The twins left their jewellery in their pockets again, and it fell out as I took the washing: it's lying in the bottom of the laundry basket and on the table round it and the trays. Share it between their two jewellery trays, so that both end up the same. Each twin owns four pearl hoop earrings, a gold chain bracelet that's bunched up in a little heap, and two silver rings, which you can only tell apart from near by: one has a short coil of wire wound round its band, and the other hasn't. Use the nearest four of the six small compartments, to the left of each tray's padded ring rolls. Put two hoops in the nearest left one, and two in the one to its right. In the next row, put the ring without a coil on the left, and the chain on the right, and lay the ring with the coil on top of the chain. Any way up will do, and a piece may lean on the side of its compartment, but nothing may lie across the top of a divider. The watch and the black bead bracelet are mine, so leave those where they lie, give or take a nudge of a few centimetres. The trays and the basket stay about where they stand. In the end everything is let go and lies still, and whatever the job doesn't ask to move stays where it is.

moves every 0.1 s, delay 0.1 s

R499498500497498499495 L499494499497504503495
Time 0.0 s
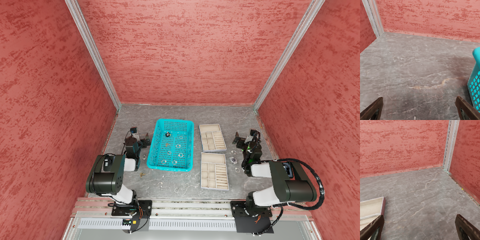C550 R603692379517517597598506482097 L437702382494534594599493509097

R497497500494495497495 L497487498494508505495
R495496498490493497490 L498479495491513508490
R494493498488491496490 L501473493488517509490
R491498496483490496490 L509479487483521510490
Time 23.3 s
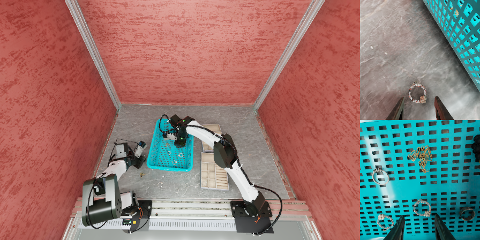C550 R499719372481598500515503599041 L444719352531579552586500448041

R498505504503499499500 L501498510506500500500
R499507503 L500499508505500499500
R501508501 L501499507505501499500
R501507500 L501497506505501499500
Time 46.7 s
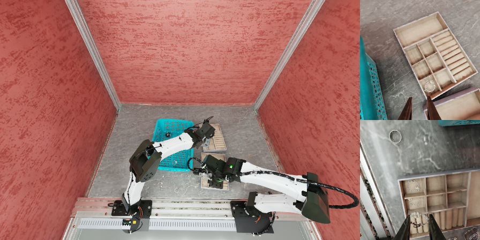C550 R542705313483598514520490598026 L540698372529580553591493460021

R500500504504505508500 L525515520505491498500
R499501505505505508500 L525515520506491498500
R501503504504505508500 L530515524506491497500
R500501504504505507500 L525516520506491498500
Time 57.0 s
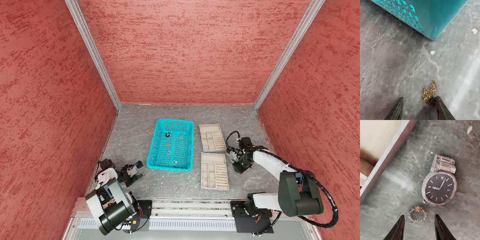C550 R589722334498600506581499558042 L443721327549577541555510417044

L505496501502500496500
L505496501502500496500
R500502498498500500500 L503488502503500497500
R500504497497500500500 L501479504504500498500
R500507495495500500500 L503479504500500492500
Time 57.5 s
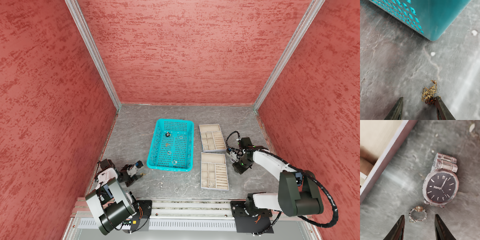C550 R589722334498600505581499558042 L443721327549576542555510417044

R500508495495500500500 L506479504497500486500
R500508495495500500500 L508491500500500491500
R499508495495500500500 L510500496504500500500
R499506496496500500495 L506504496505501505500
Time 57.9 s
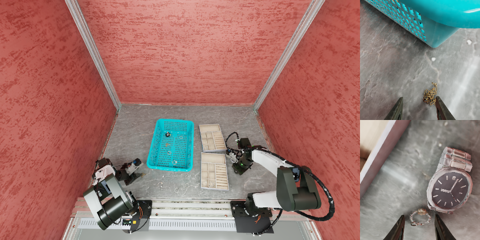C550 R589724332498600500581502558042 L444718328554573542557505418044

R499505496497500500495 L500506499503501506500
R500505496496500500490 L496505502
R500506495496500500490 L497504500
R499493501500500500490 L499502499
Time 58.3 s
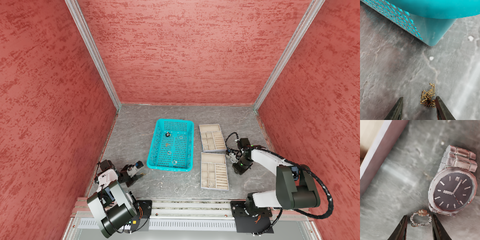C550 R589725332498600499581502558032 L444720327551574544556511418044

R499479505504500501492
R496469502504493500495
R492460501505486499500
R485462504503480499500
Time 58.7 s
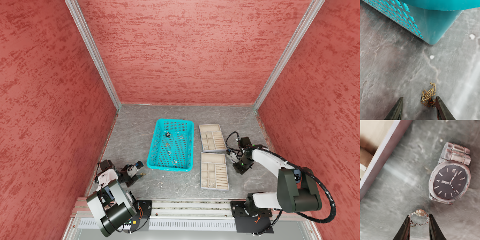C550 R589720332498600500580502559026 L444720327550574544556511418044

R481468504500476498506
R477476513499474498500
R474480522499473498500
R481488519500480498500
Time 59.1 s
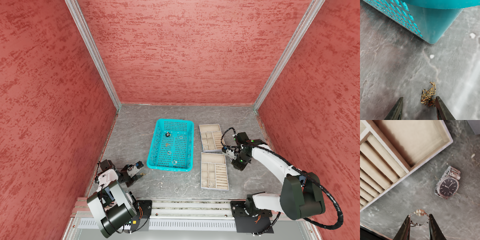C550 R583711335498600501565500576026 L444720327550575544555512418044

R481491524502482499500
R480492528503482499500
R477492534503481499500
R475493539504480500500
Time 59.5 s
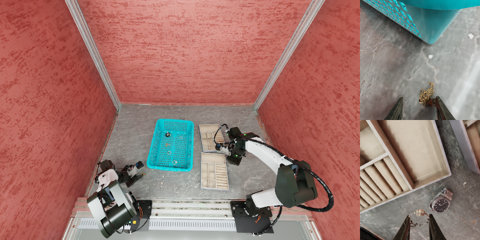C550 R576710342498600500550501587026 L444720327550575543556511417044

R474494539504479500500
R475495537504480500500
R472498538503478500500
R471500538502477500500
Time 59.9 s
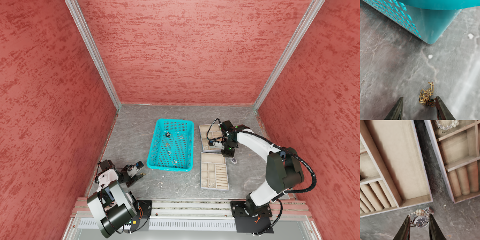C550 R569710352498600500533500595026 L444720327550575543556510417044

R476500532502480500500
R477502528502480501500
R478502525502481501500
R477503526502481502500
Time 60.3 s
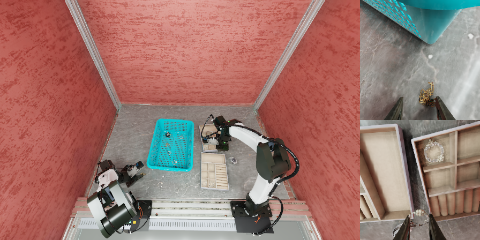C550 R563711362498600501515499599026 L444720327550575543556510417044

R481502519501486502500
R485503515501488502500
R486504514502490501500
R486505514502491501500
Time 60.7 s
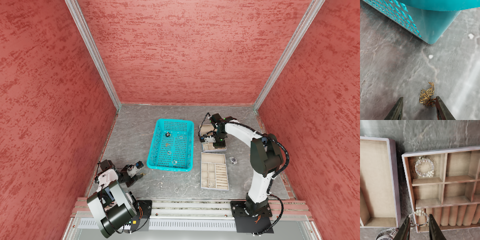C550 R559713367498600501502499600026 L444720327550575543555511417044

R487505513502492501500
R488504513502493502500
R490501512503494502500
R492502510503496501500
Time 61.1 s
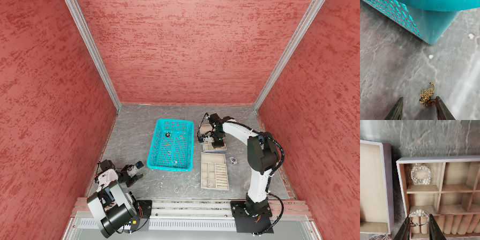C550 R557716369498600500496500600026 L444720327550575543555511418044

R494503507502498501500
R496506505
R496506504
R496505503
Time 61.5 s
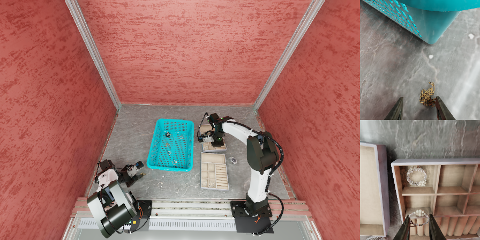C550 R557716371498600502495498600026 L444720327550575543555511418044

R497505501
R497505501
R497505501
R497505500
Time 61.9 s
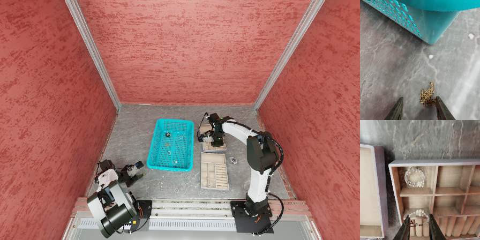C550 R557716371497600503495497600026 L444720327550575543555511418044

R498504500
R498502500
R498500500
hold
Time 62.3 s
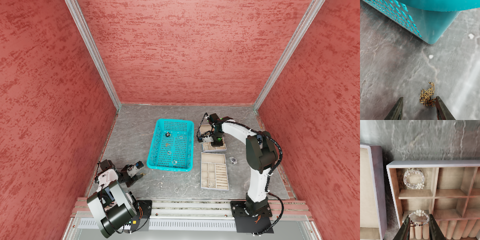C550 R557717371498600503495497600026 L444720327550575543555511418044

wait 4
R498500499 L501502499499500498500
R496500498 L503503498497500496500
R496500498 L505506496495500495500
R498500499 L506507495495500494500
L506507495495500494500
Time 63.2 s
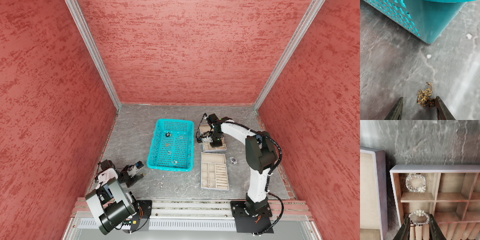C550 R555717371497600502493497600026 L445721326552575541556506417044

L506507494495501494500
L506506495496501495495
L505504496497500496495
R501505499499500499500 L504505496497500496490
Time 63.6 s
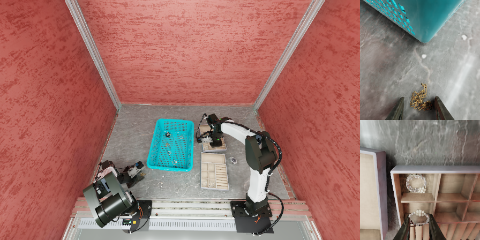C550 R555717371497600502493497600026 L446723325556574537556500417041

R501510498497500499500 L505506494496500496490
R502513497496500498500 L504506494496500497490
R502513497496500498500 L504506492496500498490
R501509498497500499514 L499496496498500502490
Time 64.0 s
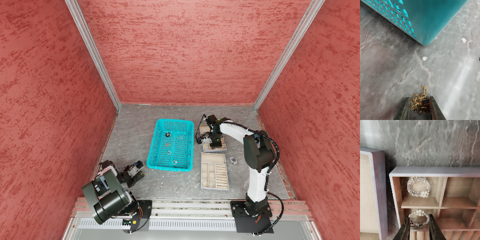C550 R555720370499600499493501600026 L447723326558572537556498417027

R501505498498500499505 L495486499501500505490
R501503499 L496482498500500504495
R501503498 L499484496498499502495
R500487501503500501500 L504494491495500498495
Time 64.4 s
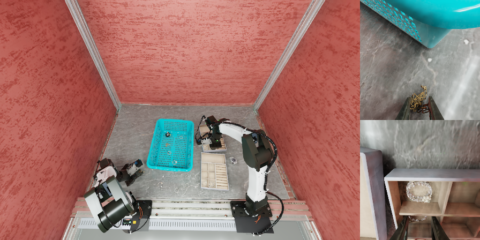C550 R556722370500600498493502600032 L445718328554574541555505417025

R498471505508500503500 L505500490494499498505
R497460507511500504500 L503502492495500498500
R490449505511502505500 L502502494496500499500
R483444500508503505500 L501502495497500499500
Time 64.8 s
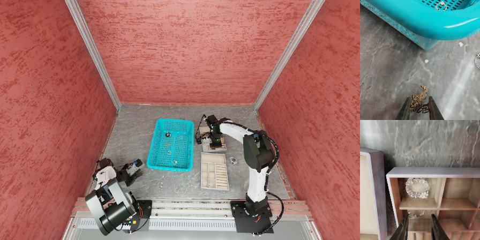C550 R555719371498600501493499600032 L446716326555574539555503417025

R482451498505504504500 L501502496497499500500
R475458492501504503500 L500502496
R471463485498505501500 L500502497
R474468485497504501500 L500501498
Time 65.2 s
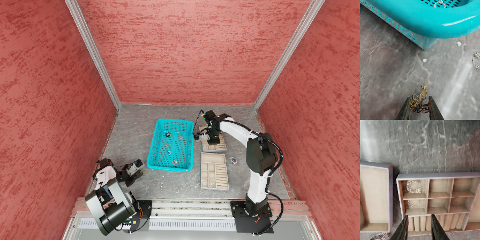C550 R548707371495600505495494600032 L446717325555574538556501417025

R473470484497505501510
R475475483496506500510
R472475482496506499507
R479480485497505499500
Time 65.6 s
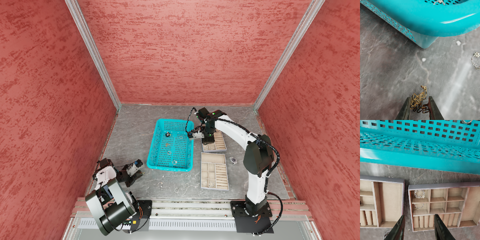C550 R538698367494600504496495600041 L446717325555575537556500417025

R477481484497505499500
R476482484497506499500
R469480484498506500500
R477485487499504500500
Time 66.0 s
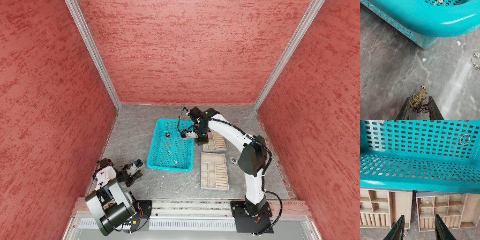C550 R528693363494600503499497600042 L446717325555575537556501417025

R477490485499505499500
R474494485498506498500
R471495487499506498500
R467503487500506498500
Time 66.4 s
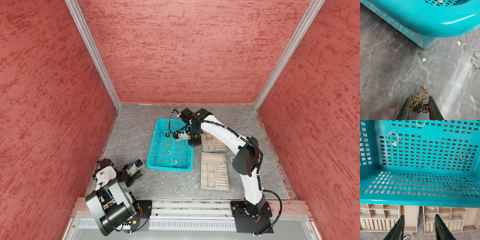C550 R518691358493600502501498600042 L446717325555575537556501417025

R469510487501506498500
R472513491502506498500
R476520492502506498500
R477525493502506498500
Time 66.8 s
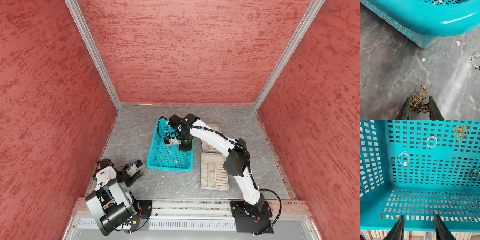C550 R507695352496600499503501600042 L446717325555575537556500417025

R478529493502506499500
R484524496502505499500
R485528496502504499500
R484528498503504499500
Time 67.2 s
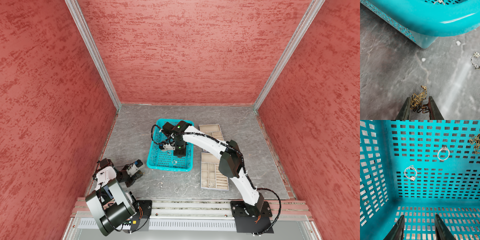C550 R501704348498600498506502600042 L446717325555575537556500417025

R483530497503504499500
R485525498503503500500
R488521499502502500500
R491516501502502501500
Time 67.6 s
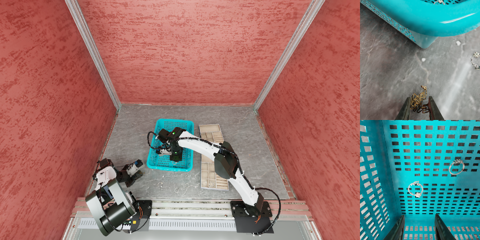C550 R497713345499600498508502600042 L446717325555575537556500417025

R491514502502502501500
R492514501
R493513500
R494512499
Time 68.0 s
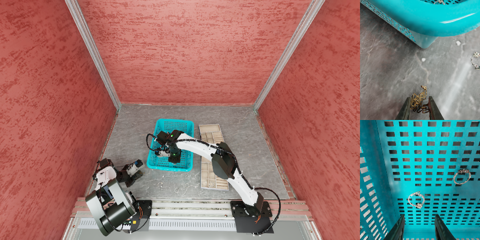C550 R494717345498600499509502600042 L446717325555575537556500417025

R495511499
R496508501
R497508501501500500500
R498509501500499501500
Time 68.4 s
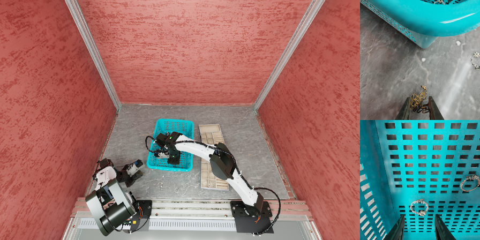C550 R493720344499600498509502600042 L446717325555575537556500417025

R498508500
R499506500
R498502502
R499502501
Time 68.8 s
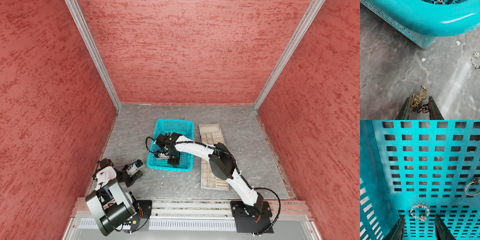C550 R493721344498600498509502600042 L446717325555575537556500417025

R499501501
R499501501
hold
hold
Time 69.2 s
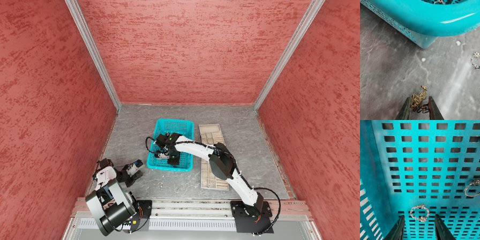C550 R493722344498600498509502600042 L446717325555575537556500417025

R501505500500499499500 L501493512500499498500
R502510500499500498500 L502485523499498496500
R503514499499500497500 L500476534498497496500
R504516498498500496500 L497469542498495496500
R504515498498500496500 L496466543497494495500
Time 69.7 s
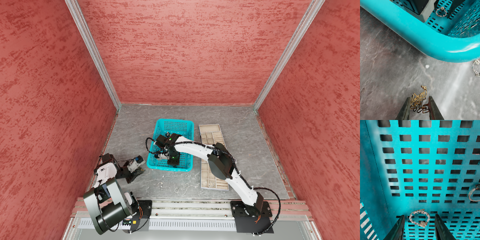C550 R493724344499600497508503600042 L447713330556575535555497417025

R504516498498500496500 L498467541496493494500
R505519498498500495500 L499469540495493494500
R505523497497500495500 L501470538494493494500
R506523497497500495500 L501478527495494495500
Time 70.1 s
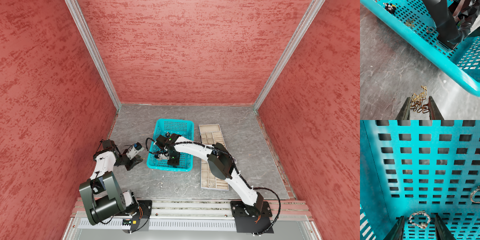C550 R493724344499600497508503600042 L446704343557574536559494419025

R506524496497500495495 L504479527495495495500
R507524496497500494495 L507479530494495495500
R507525496497500494490 L510475538494495495500
R507525496496500494490 L506481530495495496500
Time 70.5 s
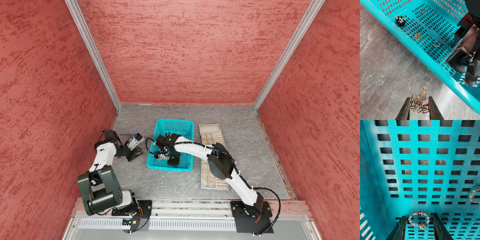C550 R493724344499600498508502600036 L447697352558574534561488422025

R507525495496500494490 L510485528495495496500
R508526495496500494492 L515489530495495496500
R508526495496500494495 L522487538495496496500
R508526495496500494500 L516489533497496498500
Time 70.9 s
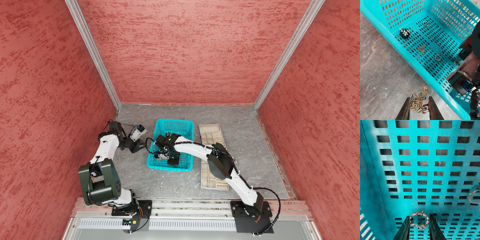C550 R493724344499600498508502600027 L452693360561573531562480424025

R506513496498500496500 L517491535498495498500
R504499497499500498500 L520493536497495498500
R502486499500500500506 L525494541497495498500
R501485499 L519495535498495499500
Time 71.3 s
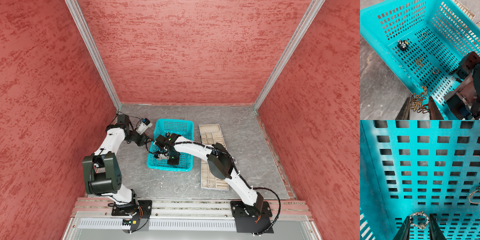C550 R493724344499600498508502600026 L460691368563572528563473427025

R504471499501500503500 L521496532499493499500
R508457499503499505500 L526497531499492500500
R510444498504499508500 L533498535499492500500
R509444499504499508500 L527498532500493500500
